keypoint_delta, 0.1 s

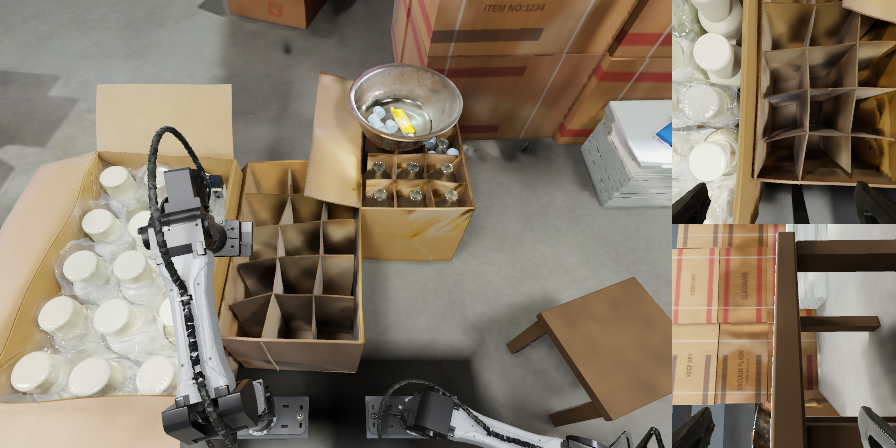R 706 1008 76, 55 0 84, 0 100 0, 93. L -223 651 388, -3 88 47, 100 2 3, 93. Camera 1286, 0 84 55, 100 0 0

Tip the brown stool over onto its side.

R497501502496497504490506506 L500500500
